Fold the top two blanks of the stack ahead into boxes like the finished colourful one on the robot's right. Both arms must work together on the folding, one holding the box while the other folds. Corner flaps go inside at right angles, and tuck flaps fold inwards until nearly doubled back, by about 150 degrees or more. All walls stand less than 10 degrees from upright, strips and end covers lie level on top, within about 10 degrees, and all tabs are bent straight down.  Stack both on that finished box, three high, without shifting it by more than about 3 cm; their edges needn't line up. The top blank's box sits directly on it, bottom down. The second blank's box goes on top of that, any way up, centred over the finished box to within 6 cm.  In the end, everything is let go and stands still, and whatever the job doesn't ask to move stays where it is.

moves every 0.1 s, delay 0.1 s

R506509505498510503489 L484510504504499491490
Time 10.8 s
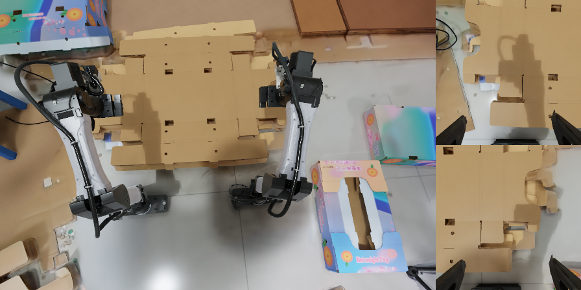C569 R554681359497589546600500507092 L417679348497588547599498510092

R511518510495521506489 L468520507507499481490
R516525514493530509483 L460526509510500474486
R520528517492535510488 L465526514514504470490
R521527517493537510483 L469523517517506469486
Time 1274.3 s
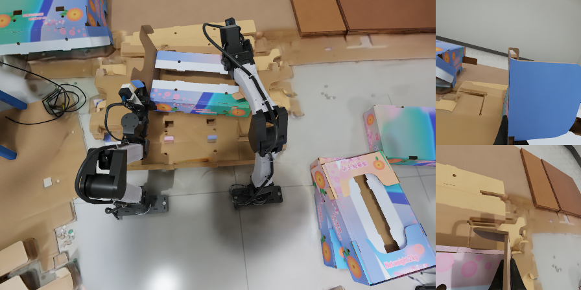C569 R532691424532553579588452496004 L437696384501484599597474495003

L500503502
L500503502
L501503502
R499499501501500500507 L501503502
R499499501501500500507 L501503502
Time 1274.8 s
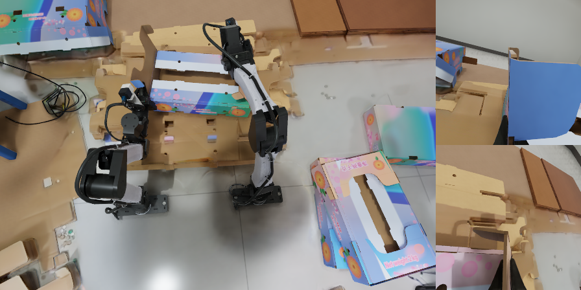C569 R532691424532553579588452496005 L437696384501484599597474495003

L500503502
L500503502
L501503502
L501503502
R500500501501500500513 L500503502
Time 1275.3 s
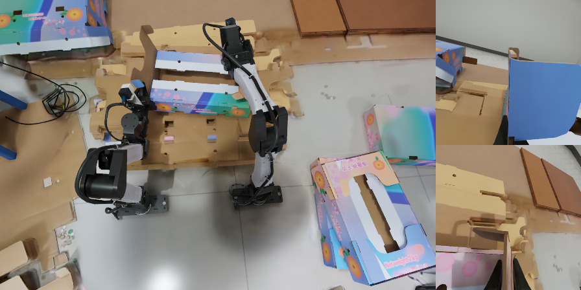C569 R532691424532553579588453496010 L437696384501484599597474495003

R501500501500500500513 L500503502
R501502500499500500506 L501503502
L501503502
L501503502
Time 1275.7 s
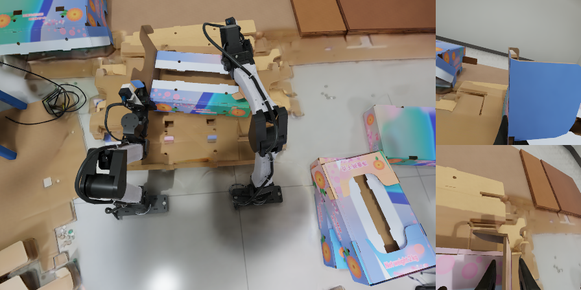C569 R532691424532552579588453495023 L437696384501484599597474495003

L500503502
R500500499500500500514 L500503502
R499500499500500500514 L500503502
R500501499500500500507 L501503502
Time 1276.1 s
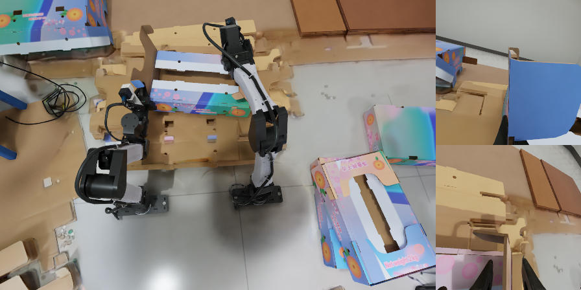C569 R532691424532552579588453495033 L437696384501484599597474495003

L501503502
L501503502
L500503502
L500502502
L500502502
L501502502
L501502502
L500502502
L500503502
L500502502
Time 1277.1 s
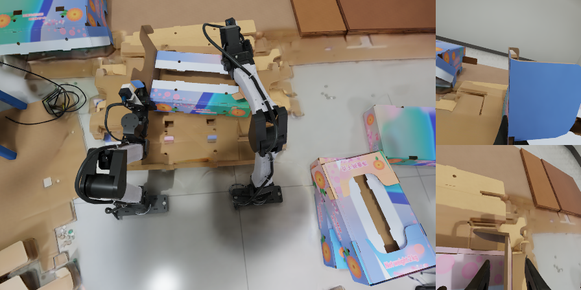C569 R532692424532552579588453496036 L437696384501484599597474495003

R500498500 L501502502
R500498500 L501502502
R500498500 L500502502
R500498500 L500502502
R500498500 L500502502
R500498500 L501502502
R497493492 L501502502
R494488484 L501502502
R492483477 L500502503
R490476472 L500502503
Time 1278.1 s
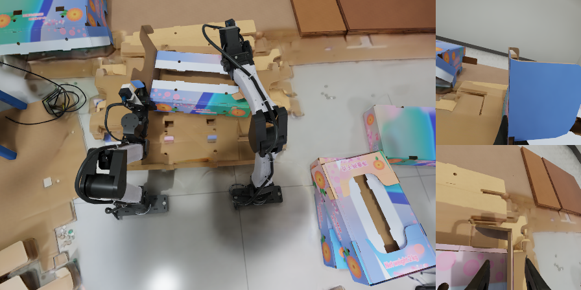C569 R532692423532554578588453496036 L437696384501484599597474495003

R490472471 L500502502
R492473471 L500502502
R500464470501504501500 L500502502
R507453469501506502500 L501502502
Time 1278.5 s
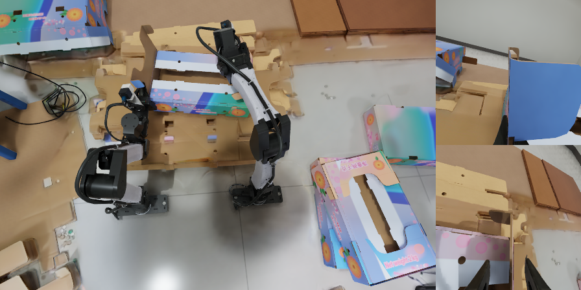C569 R528686414531554578588453498036 L437696384501484599597474495003

R521450481504510505500 L501502503
R533452491508513508500 L500502503
R542464495506515508500 L500502502
R535477497504512506500 L500502502
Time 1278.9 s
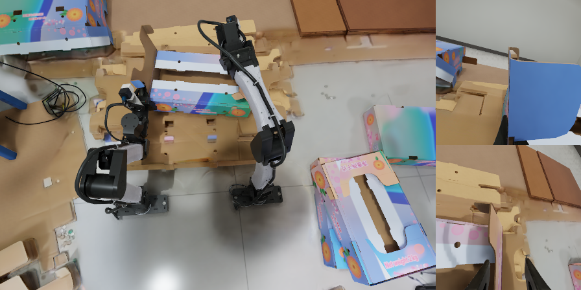C569 R534676408536557574589455491036 L437696384501484599597474495003

R532482499504511506500 L501502503
R534488498502511507500 L501502502
R539488498501512508500 L500502502
R543491496502514509500 L500502503
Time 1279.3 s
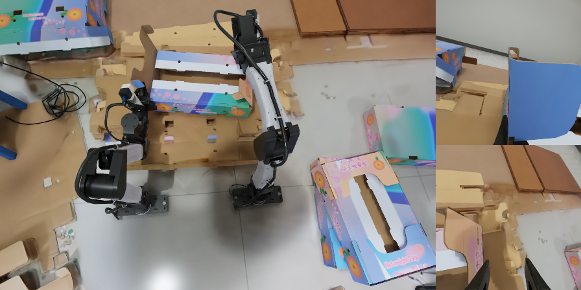C569 R546671406542558570589461478036 L437696384501484599597474495003

R540498495501514510500 L500502503
R535504494500513509500 L500502502
R535503494502513509506 L500502502
R536503492502514510506 L500502502
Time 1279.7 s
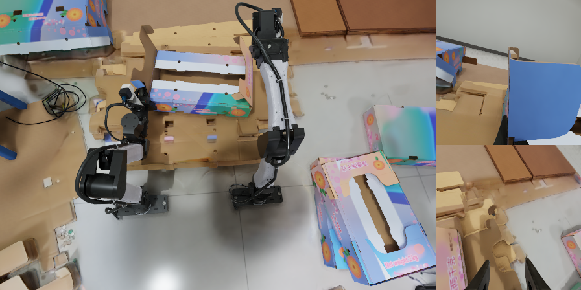C569 R560670404548561563588469463038 L437696384501484599597474495003

R534504490501513509500 L501502502
R534502489502513509500 L501502502
R535501489503514509500 L500502503
R534500489503513509500 L500502503
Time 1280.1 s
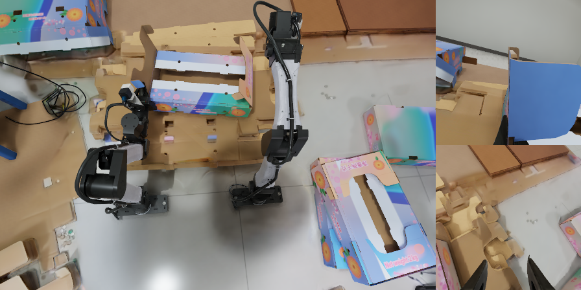C569 R573673400552565555583477449042 L437696384501484599597474495003

R535499489503513509500 L500502503
R536500488503514509500 L500502502
R533502490502513509500 L500502502
R533505488502513509500 L500502503
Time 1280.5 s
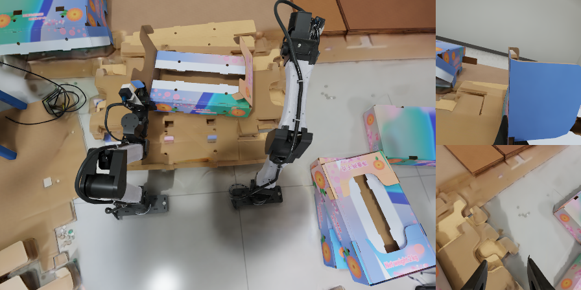C569 R585672395555569548575485436042 L437696384501484599597475495003

R533506486503514509500 L500502503
R529505486503512508500 L501502502
R528505482503513509505 L501502502
R528506478504513509505 L500502503
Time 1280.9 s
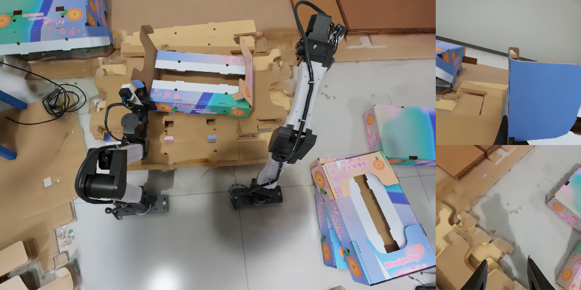C569 R597674390556572542565493425043 L437696384501484599597475495003

R526505479504513508500 L500502503
R526505476504513508500 L500502503
R526503473505514508500 L500502502
R523503473504513508500 L500502503
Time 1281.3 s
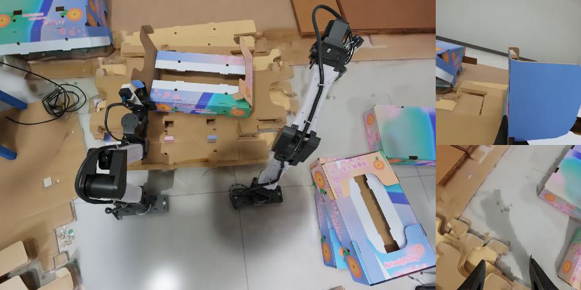C569 R607676383556575535553501415046 L437696384501484599597475495003

R523501471505513508500 L501502503
R523500471506513508500 L501502502
R521500472505512507500 L500502502
R520501471505513507500 L500502503
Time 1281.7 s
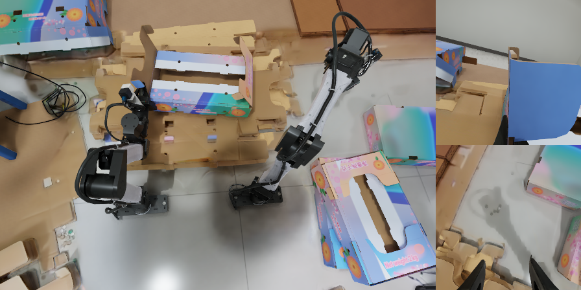C569 R617678375555578530538508408046 L437696384501484599597475495003

R520502469506513508500 L500502503
R518501471505512507500 L500502503
R516501468506513507506 L500502503
R514501466507514507506 L500502502
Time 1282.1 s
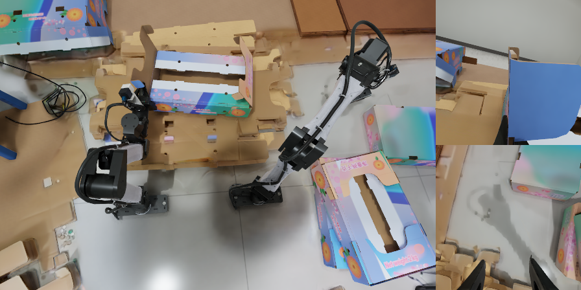C569 R626680366554581525522515404048 L437696384501484599597475495003

R512500468507512506500 L500502502
R512499467507513505500 L500502503
R512500466508513505500 L500502503
R511499470508512505500 L500502503
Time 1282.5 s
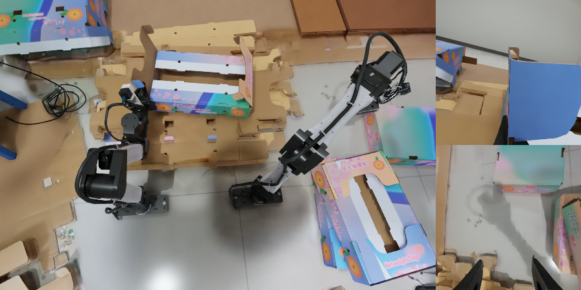C569 R632682355552583521506521402052 L437696384501484599597475495003

R513499469508513505500 L500502503
R513499469509513505500 L500502503
R511500471507512504500 L500502503
R511500470508512504500 L500502503
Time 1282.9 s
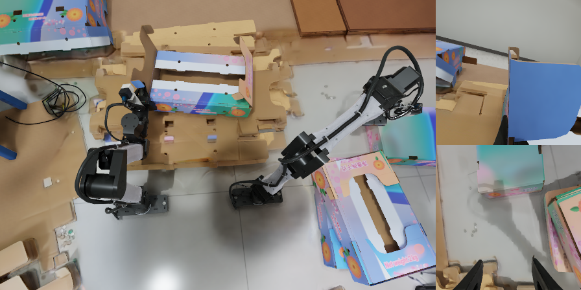C569 R638684344550585518488528405052 L437696384501484599597475495003

R512499468509513504500 L500502503
R511499471508512504500 L500502502
R509499469508513503505 L500502503
R507501468509513504505 L500502503
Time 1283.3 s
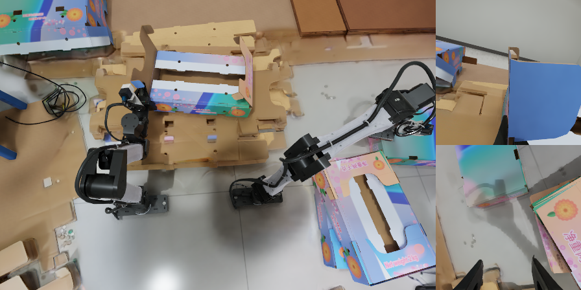C569 R643685333549586516472533410053 L437696384501484599597475495003

R505501471508511503500 L500502502
R504500469509512502500 L500502502
R502499467510513501500 L500502503
R500498470509512501500 L500502503
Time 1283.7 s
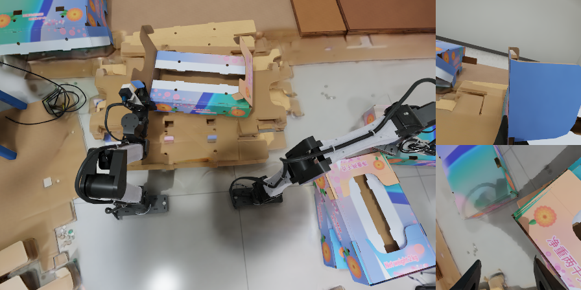C569 R647688322548587515457538418056 L437696384501484599597475495003

R501499469509513501500 L500502503
R502500468510513502500 L500502502
R501500471509512502500 L500502502
R502501470509512501500 L500502503
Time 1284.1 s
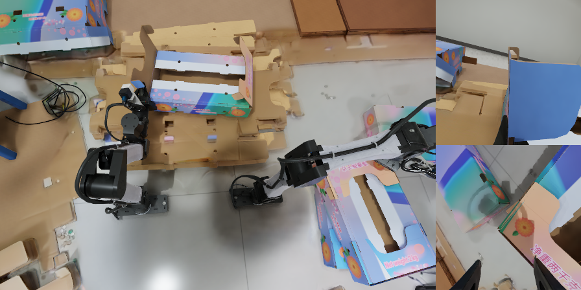C569 R648689310548587514443543430056 L437696384501484599597475495003

R502501468510513501500 L500502503
R500500471508511501500 L500502502
R499501470509512500506 L500502503
R498504469510513500506 L500502503
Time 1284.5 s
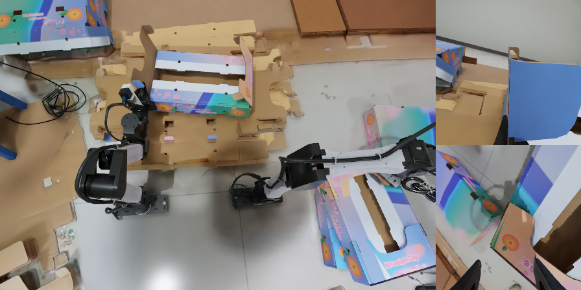C569 R650691298548587514432547444057 L437696384501484599597475495003

R496504472509511500500 L500502503
R495504471509512500500 L499502503
R494504470509512499500 L499502503
R494503473508511499500 L500502502
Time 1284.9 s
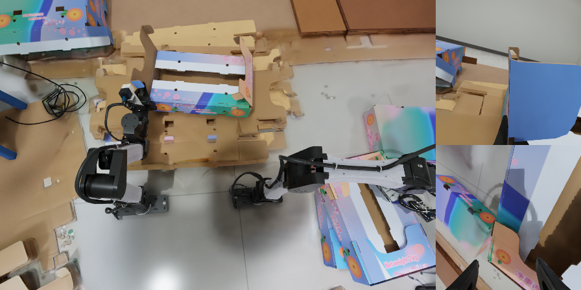C569 R650694287549586513424550459062 L437696384501484599597475495003

R493504474508511499500 L500502502
R494503477508510498500 L500502502
R494503478508510499500 L500502502
R495501482507508499500 L500502503
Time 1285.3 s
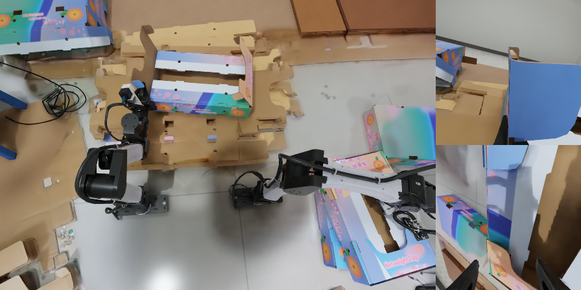C569 R649698276551585512419552474062 L437696384501484599597475495003

R497503491505504498500 L500502502
R499506498503501498500 L500502502
R498507502 L500502503
R498502502 L500502503
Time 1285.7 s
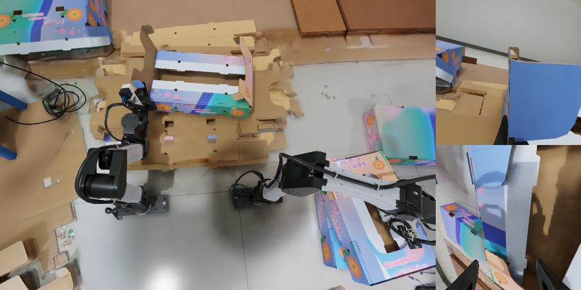C569 R649701273552585513417553482062 L437696384501484599597475495003

R498500502 L500502503
R499500501 L500502502
R498503501 L500502503
R498503501 L500502502
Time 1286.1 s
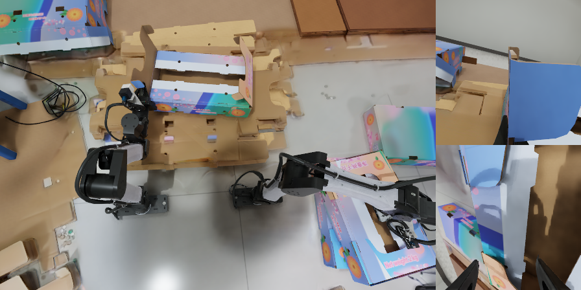C569 R649703273552584513417554482062 L437696384501484599597475495003

R498501502 L499502503
R498497501 L499502503
R498495501 L500502502
R498494501 L500502502
